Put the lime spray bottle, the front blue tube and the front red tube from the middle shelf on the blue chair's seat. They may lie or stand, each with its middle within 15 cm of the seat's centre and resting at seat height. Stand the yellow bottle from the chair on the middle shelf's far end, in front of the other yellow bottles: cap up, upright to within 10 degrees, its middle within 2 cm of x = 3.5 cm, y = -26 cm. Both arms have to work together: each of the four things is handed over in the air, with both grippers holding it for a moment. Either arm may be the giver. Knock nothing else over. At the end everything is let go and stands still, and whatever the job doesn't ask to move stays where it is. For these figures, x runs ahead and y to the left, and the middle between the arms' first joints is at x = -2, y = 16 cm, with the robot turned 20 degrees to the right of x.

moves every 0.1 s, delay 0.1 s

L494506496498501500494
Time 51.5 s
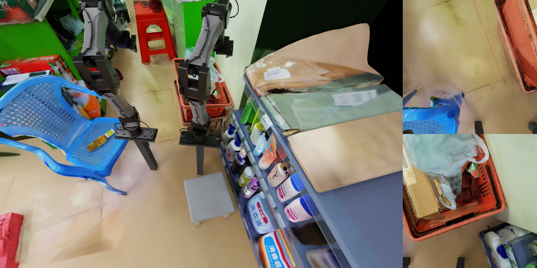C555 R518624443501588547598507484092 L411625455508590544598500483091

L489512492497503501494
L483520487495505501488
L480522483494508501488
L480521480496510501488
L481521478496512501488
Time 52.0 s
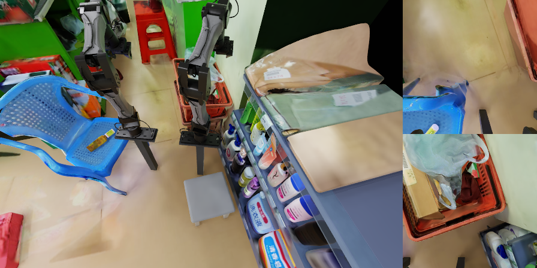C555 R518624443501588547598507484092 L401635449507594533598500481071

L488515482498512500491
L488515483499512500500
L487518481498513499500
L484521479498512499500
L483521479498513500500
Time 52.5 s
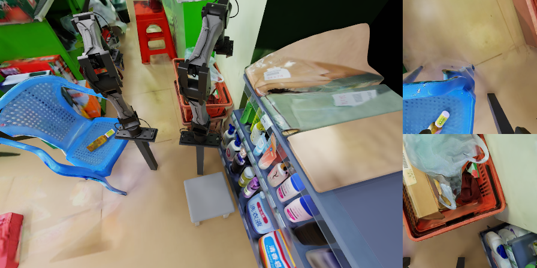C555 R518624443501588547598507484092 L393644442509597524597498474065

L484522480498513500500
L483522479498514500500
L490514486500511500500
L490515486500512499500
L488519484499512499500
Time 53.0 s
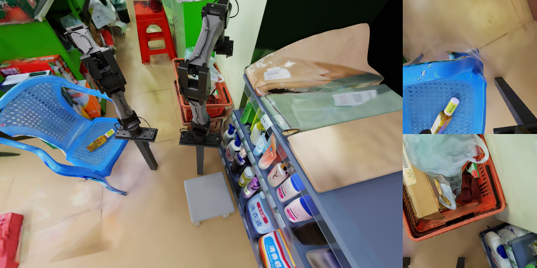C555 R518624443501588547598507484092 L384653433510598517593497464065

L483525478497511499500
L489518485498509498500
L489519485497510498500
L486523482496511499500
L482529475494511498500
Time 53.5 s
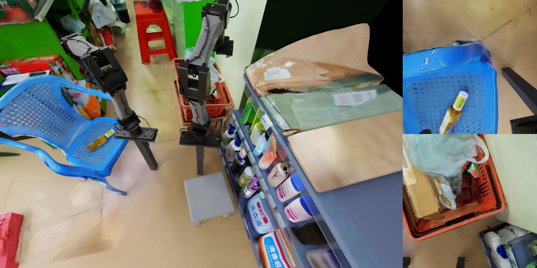C555 R518624443501588547598507484092 L377660428510598514591496458065

L488522481495509498500
L486521480495510499500
L485523477495510500500
L482529470493510499500
L488522477494509499500
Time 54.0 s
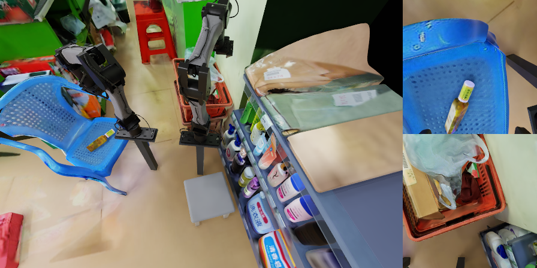C555 R518624443501588547598507484092 L369670419512599508588493452065

L488522478495510499500
L486523476495510499500
L484530470493510498500
L490523477494508498500
L490523477495509499500
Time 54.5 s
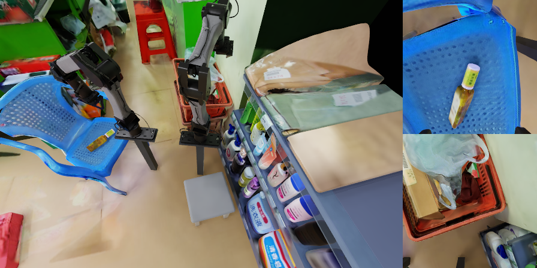C555 R518624443501588547598507484092 L362680411512599501583491445065

L488524475495509499500
L486530469493509498500
L486534468493510497500
L487534469493511498500
L490529473495510498500
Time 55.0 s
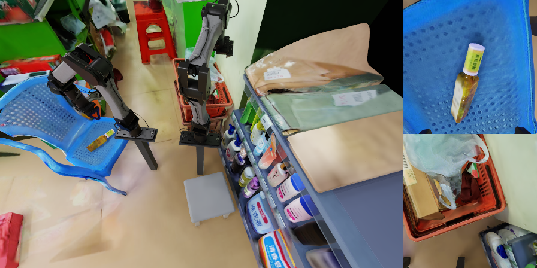C555 R518624443501588547598507484092 L355690402512599496580488441065

L491529474495509499500
L492529476495509498500
L496525480495507498500
L499524485496506497500
L501521488497505497500
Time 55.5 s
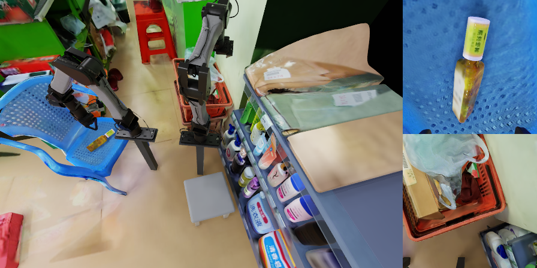C555 R518624443501588547598507484092 L350700396510599492575487436065

L503521489497504497500
L506516490497503496500
L507513492497502496500
L508512493498502496500
L510513493498501495500
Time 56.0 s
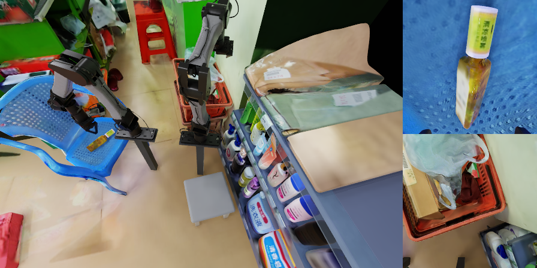C555 R518624443501588547598507484092 L348705395508599491574488434065

L512513493498501495500
L511510494498501495500
L511510494498501495500
L511511495498501495500
L512510495498501494500
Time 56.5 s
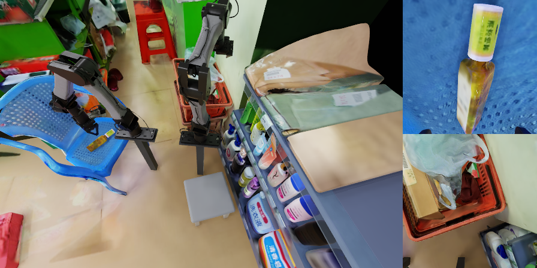C555 R518624443501588547598507484092 L348708395507599491574488434065

L513507495498501494500
L512505495498501494500
L512504495498501494500
L512504495498501494500
L513504495498501494500
L512503495498501494500
L513503495498501494500
L513503495498500494500
L513503495498500494500
L513503495498501494500
L513503494498501494500
L513503494498500494500
L513503495498501494500
L513503495498501494500
L513503495498501494500
L513503495498500494500
L513503495498500494500
L513503495498501494500
L512503495498501494500
L512503495498500494500
L512503495498500494500
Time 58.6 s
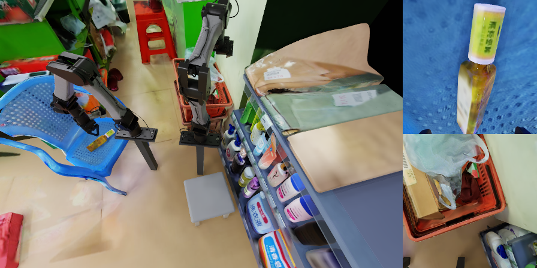C555 R518624443501588547598507484092 L348710394508599491574488433065

L512502495498500495500
L512502495498500495500
L512502495498500495500
L511501495498500495500
L510501495498500495500
L510501495498500495500
L509504494497501496500
L508507494497501496500
L507509493496501497500
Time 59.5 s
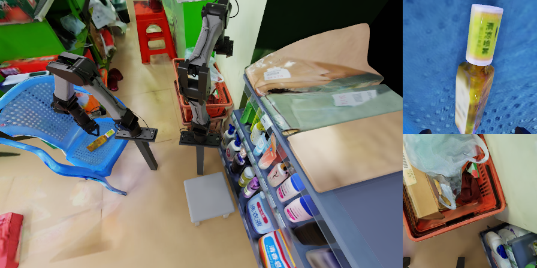C555 R518624443501588547598507484092 L348710394508599490574487434065

L506511493496501497500
L505511493496501498500
L505509495497501498500
L505509495497501498500
L505509495497501499500
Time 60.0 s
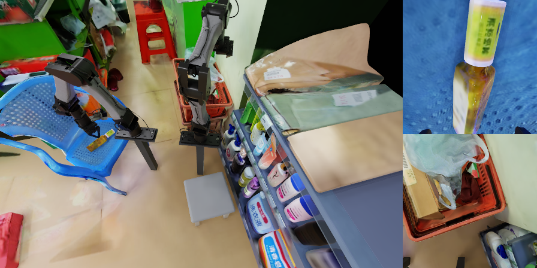C555 R518624443501588547598507484092 L348713393508599488574486434065

L505511495497501499500
L506511495496501498500
L504511495496501499500
L505509495497501498500
L505509495497501498500
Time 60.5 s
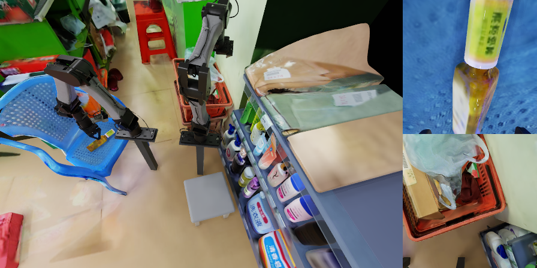C555 R518624443501588547598507484092 L347716392506599486574486434065

L506510496497501498500
L506511496497501498500
L507512496497501498500
L506512496497501499500
L506509496497501498500
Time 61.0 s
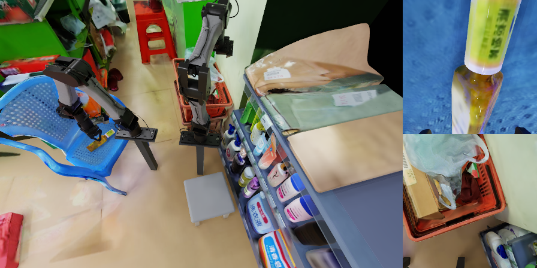C555 R518624443501588547598507484092 L347720392505599485574486434065

L506509497497501498500
L506509498497501498500
L507511498497501498500
L508512498497501498500
L507512498497501498500
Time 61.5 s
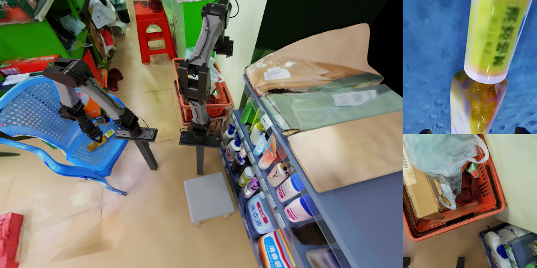C555 R518624443501588547598507484092 L347723391504599484573486434065

L507509498497501498500
L506508498497501498500
L507509498498501498500
L508511498498500498500
L509512498498500497500
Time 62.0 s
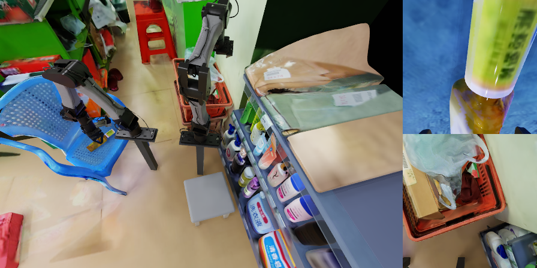C555 R518624443501588547598507484092 L347725391503599483573487433065

L509512499498500497500
L508509499498500498500
L508509499498500498500
L508510499498500498500
L508511499498500497500
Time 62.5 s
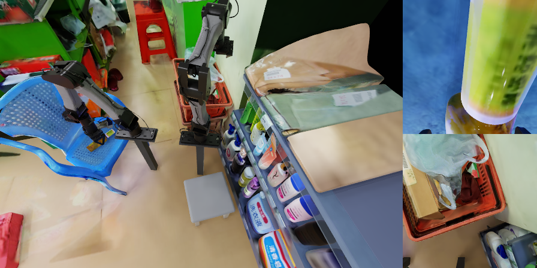C555 R518624443501588547598507484092 L347729391502599483573487433065

L509512498497500497500
L509511499497500497500
L508509499498500498500
L500500500500500500500
hold
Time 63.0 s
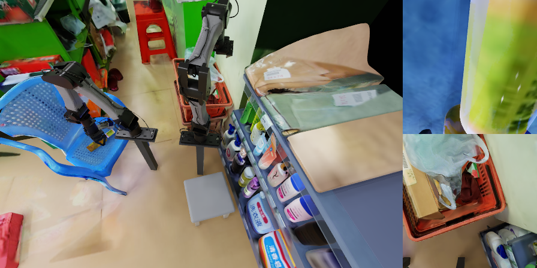C555 R518624443501588547598507484092 L348730391503598482573486433065

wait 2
L501501501500500500494
L500500501500500500494
L502500501500500499488
L504500500500500498488
L504500500500500498488
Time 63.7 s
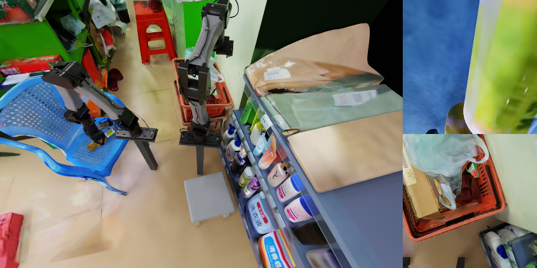C555 R518624443501588547598507484092 L347730392501598482573487433049

L504500500500500498488
L504500500500500498488
L504500500500500498488
L504500500500500498494
L504500500499500498494
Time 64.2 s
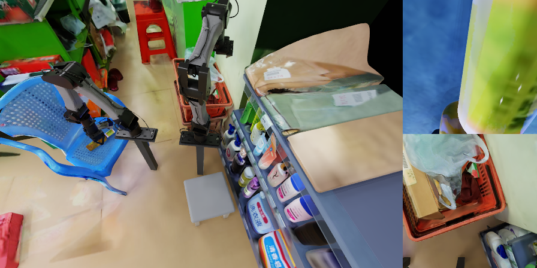C555 R518624443501588547598507484092 L347730392501598482573487433047

L504500499499500498494
L504500499499500498504
L504500499
L504500499
L504500499
L504500499
L504500499
L504500499
L504500499
L503500499
L503500499
L503500499
L503500500
L503500499
L503500499
L502500499
L502500500
L502500499
L502500499
L502500500
L502500500
L502500500
L502500500
L502501500
hold
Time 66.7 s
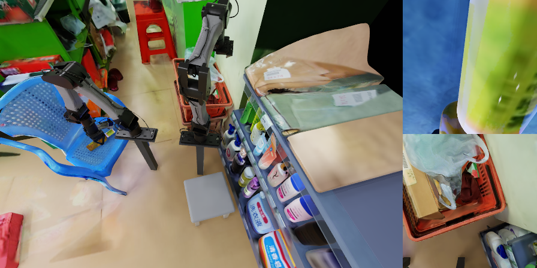C555 R518624443501588547598507484092 L347730391502598482573486433047

hold
hold
R495505504502498502494 L500495500
R490509508504496503494 L500489500
R484515512507493505488 L498480500500500501500
R478513515511491506488 L494471500500500503500
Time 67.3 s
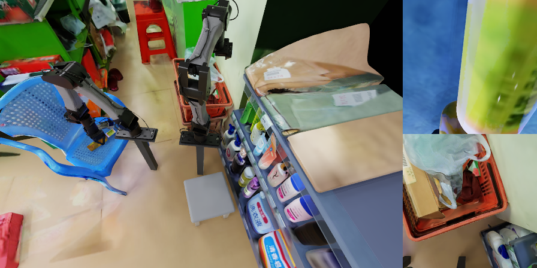C555 R517630445498589546598510486080 L350729391507598481572482433047

R471511519516488508488 L491458502501500505500
R468511523518487509493 L488450503501500506500
R469510525519487509500 L495448507503501504500
R470508526519487508500 L503449511504501500500
R475502523517489507500 L508458512505502499500
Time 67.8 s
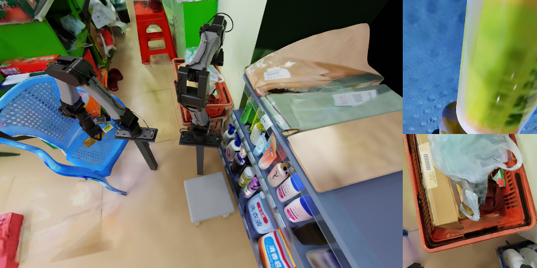C555 R509640449485582555598520498071 L350715391505598481572483433047

R476499521516489507500 L514460515506502497500
R477499519516490507500 L517460518508502496500
R475502517515489507500 L519456521510502495500
R480497513513491505500 L511465518509500498500
R481495513513491505500 L514466519509500497500
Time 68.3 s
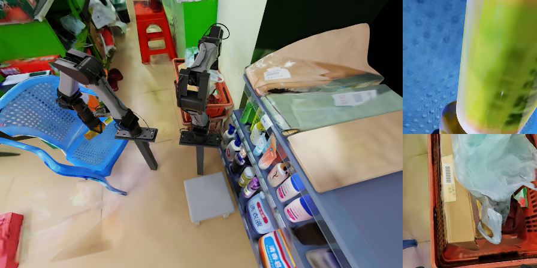C555 R502646454473575561596526510071 L357702395513598485568480429047

R480496513514491506500 L520466521510500496500
R476502512514490507500 L524461525511501495500
R479499510512491506500 L517465522510500497500
R480496511513491506500 L519467522511500496500
R479495512514491506500 L524468523511499494500
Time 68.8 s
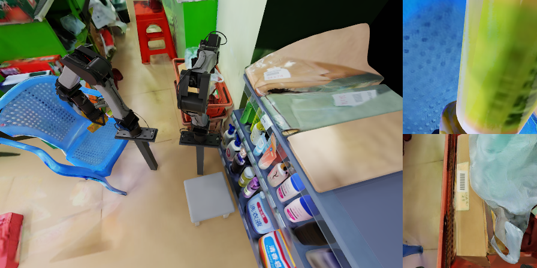C555 R498651457465568565594530519071 L364693401521597491564479426047

R476499511514490507500 L529464527512500493500
R479496509512491506500 L523468524511499495500
R480494509513491506500 L525469525511499495500
R479495509513491507500 L528470526512499493500
R477500508513490508500 L532467530513499492500
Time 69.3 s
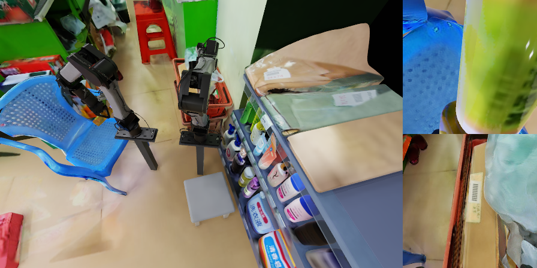C555 R492656460456559568590532531071 L376684408531595497559478422047

R480497507511491507500 L525471526512498494500
R480496507511491507500 L528472527512498493500
R479498508511490507500 L531472529512498491500
R476504506511489508500 L536470533513499490500
R480503505509491507500 L528473528512497492500
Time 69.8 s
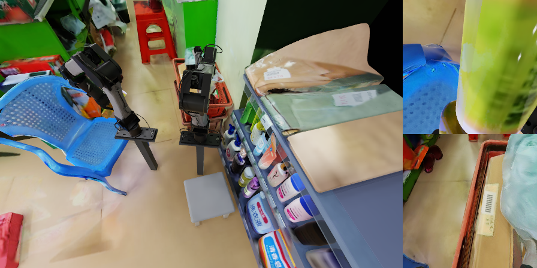C555 R486660462447550569585534541071 L386678416541591502554478419047

R480500504509491507500 L530475528513497491500
R479498505511490507500 L533475530513497489500
R477502503511489507500 L538474534514498488500
R480501502509490507500 L531477529513497490500
R480498501509490507500 L531477530513496489500
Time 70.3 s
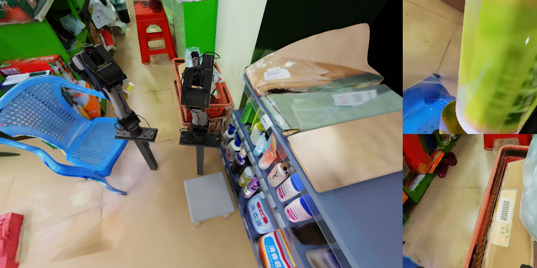C555 R481665463439542567579534551071 L398674423551585507549477416047

R480496501510489507500 L534478532513496487500
R477501499510488507500 L540477536514497485500
R481500498508490506500 L532479531513497487500
R480498497509489506500 L531481534514496486500
R480496497510489506500 L531482538516497485500
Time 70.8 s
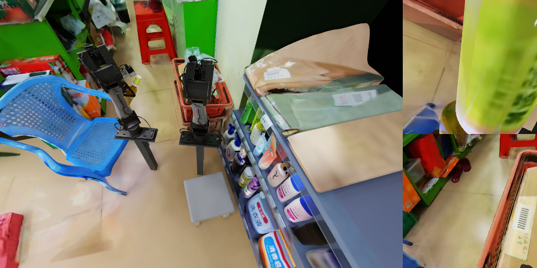C555 R477667463432534565573534559071 L409671430562578509545474414047

R477500496509487506500 L536483543517498484500
R481499496507489506500 L529485537515497485500
R481497496508489505500 L529486537514497484500
R481496495508488505500 L531487539514498482500
R478499493507486505500 L537486542515500480500
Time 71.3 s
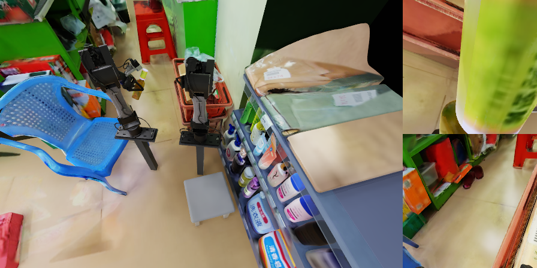C555 R471670463423526559564532569071 L421669441573567513538476411047

R482499493505489505500 L529486536514499482500
R483498494505489504500 L528484537515499481500
R482497495504488503500 L530482539516500480500
R483498496503488503500 L531482537515502480500
R484496498503488502500 L531482537515502479500
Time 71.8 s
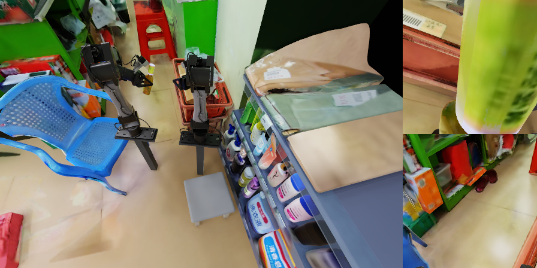C555 R467672462418523552557534575071 L431669450581556514532476408047

R486492502504489501500 L528481535515502480500
R487491503505490501500 L524480532515502481500
R488495500503491501500 L521480528514502482500
R490499498501492501500 L518480525513502483500
R491498498501492501500 L517480522513503485500
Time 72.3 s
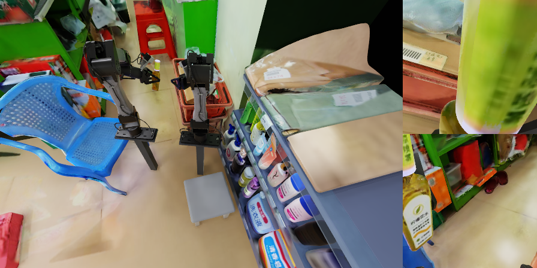C555 R464671463414521547551532580071 L440669459589544515527477407047

R492497499501493501500 L514480517512503486500
R492498499500494501500 L512480515512503487500
R493499498500495501500 L511480514512503488500
R493499498500495501500 L512481513512504488500
R494499498500495501500 L511481512511504488500
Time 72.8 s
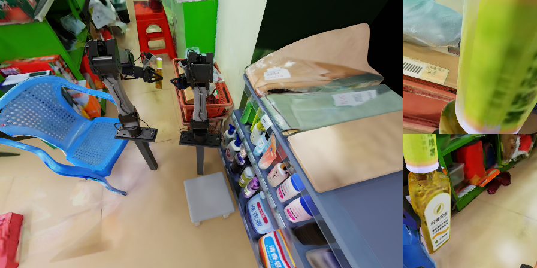C555 R463671463413521545550531581071 L443670462591540514525476406047

R494499498500495501500 L510481511511503489500
R494499498500495501500 L510481511511503489500
R494499498500496501500 L509480510512503490500
R494498499500496501500 L507481507511503490500
R495498499500496500500 L506482505510503491500
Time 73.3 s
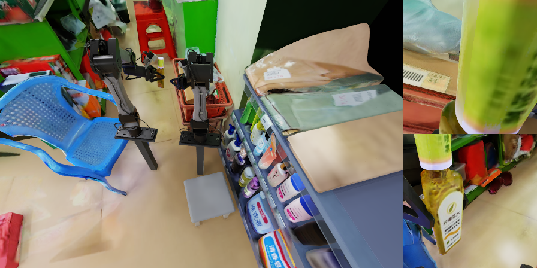C555 R463671463413521544549531582071 L444670464592537515524477406047

R496498499500497500500 L505483504509503491500
R496499499 L505483503509503491500
R497499498 L505483503510503491500
R496499498 L505482503510503491500
R497499498 L505482503510503491500
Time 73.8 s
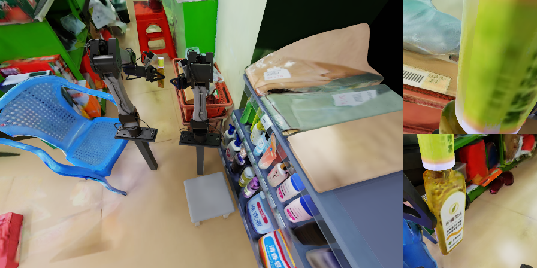C555 R463671463413521544549531582071 L444670464592537515525476406047

R497499498 L505482504510504491500
R497499498 L505482504510504492500
R497499498 L505482504510503492500
R497499498 L505480504511503492500
R497499498 L505480504511503492500
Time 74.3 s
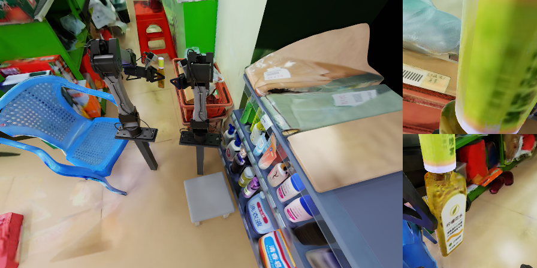C555 R463671463412521543548531582071 L444670464592537514524475406046

R497498499 L505480504511503492500
R497498500 L505480504511503492500
R498498500 L505480504511503492500
L505480503511503492500
L505480503511503492500
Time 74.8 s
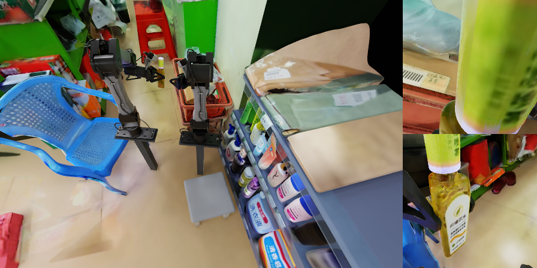C555 R462670463412521542547531582071 L445670464592536515524476406046

L504481503510503493500
L504481503510503493500
L504482503510503493500
L504482503509503493500
L504482503509503493500
L504482503509503494500
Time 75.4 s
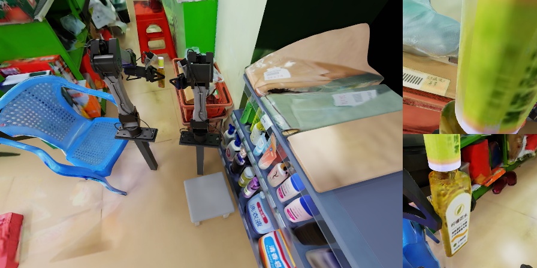C555 R462670463412521542547531583071 L445670464593535514524476406046

L504482503509503494500
R496498501502497502500 L503487502507502495500
R493496501504494504500 L502491502505501497500
R489498502505492505500 L502496501503501498500
R488498503505492505500 L501500500501500500500
R485498504505491506500
R484498504505491507500
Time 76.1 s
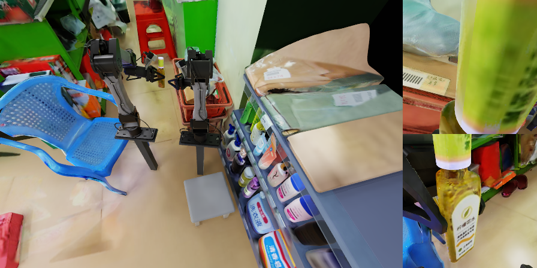C555 R458672463407516534537531587071 L445670464592536514524475406046

R481500505504491507500 L502497501
R480501505503492507500 L502497501503501498500
R478501506503493506500 L502496501503501498500
R479501506502494505500 L501496502503501498500
R485499505502496504500 L501496502503501498500
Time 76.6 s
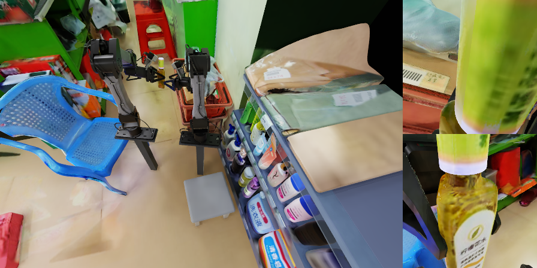C555 R449675465403510522524532592071 L445671464592537514525475406046

R488499505501498503500 L501496502503501498500
R490499504 L501496502503501498500
R489501504500500502500 L501495502504501498500
R493502503 L501496502503501498500
R495502505 L501495502504501498500
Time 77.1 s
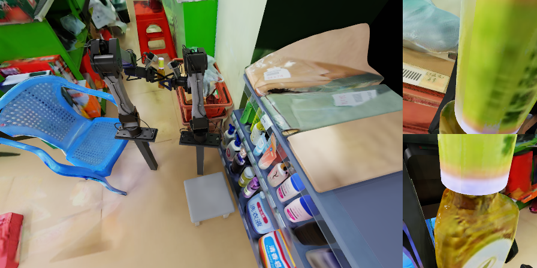C555 R443675466402507517518531593071 L445671464592537514525474407046

R496502506499502501500 L501495502504501498500
R494502507 L501495502504501498500
R496502506499503501500 L501495502504501498500
R496503505499503501500 L501495502504501498500
R496503506499503501500 L501495502503501498500
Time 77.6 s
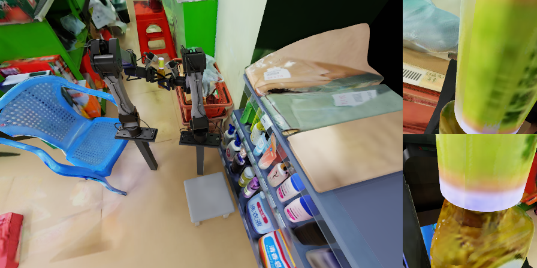C555 R440675466401506515516530594071 L445671464592537514524474407046

R497503506499504500500 L501496501503501498500
R499502506499504500500 L501496501503501498500
R502502506499505500500 L501496501502501498500
R502502506499505500500 L501496501502501498500
R502502506499505500500 L501496501502501498500
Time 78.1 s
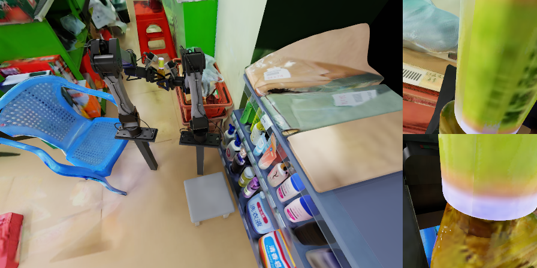C555 R439675466401506514515530594071 L445671464592537514524475406046

R502502506499505500500 L501496501502501498500
R502502506499505500500 L501496501502501498500
R503502506499505500500 L501496501
R502502506499504500500 L501496501
R502502505499504500500 L501497501
R502502504499503500500 L501497501
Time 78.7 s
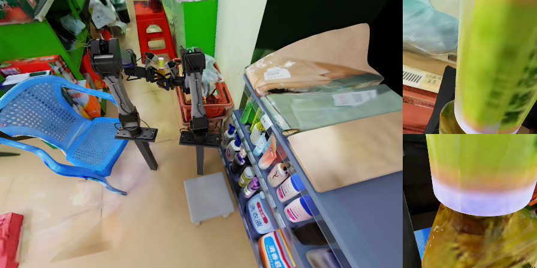C555 R439675466401506515516531594071 L445670464592536514524475406046

R502502504499503500500 L500498501
R502502503 L500498501
R502502503
R502502503 L500498502
R502502503 L500498502
R502502503 L500499502
R502502503 L500498502
R501501502 L500499502
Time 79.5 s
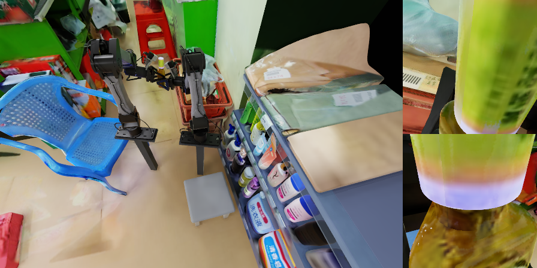C555 R440676467402506516517531593071 L445670464593535514523476406046

hold
L500499502
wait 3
R501500500500500500494
R501500500500500500494
R501500500500500500488
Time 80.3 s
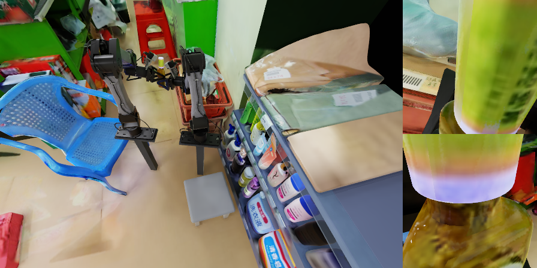C555 R440676467402506517518531593063 L445670464593534514523477405046

R501500499500500500488
R501500499500500500488
R501500499500500500488
R501500500500500500488
R501499500501500500488
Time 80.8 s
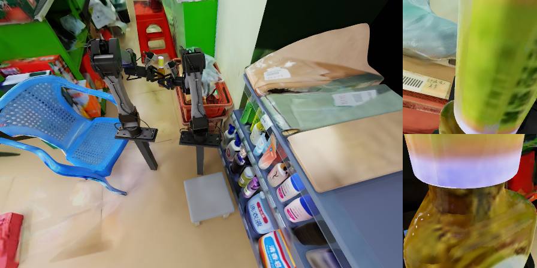C555 R440676467402506518519532593042 L445669465593534514523477405046

R500499500501500500488 L500501499
R500498499501499501488 L499502499
R500498499501499501488 L500502499
R500498499501499501494 L500502499
R500498499500499500494 L500502499
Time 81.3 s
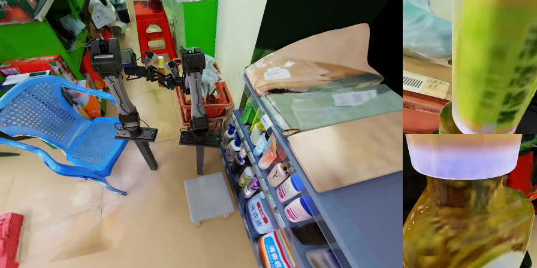C555 R440676468402506518519532593039 L445669465593534514523477405046

R500498498500499500494 L500502499
R500498498500499500504 L500502499
R500498498 L500502499
R500498498 L500502499
R500498499 L500502499500499501520
R500498498 L500502499500499501520
R500498499 L499502499499499501513
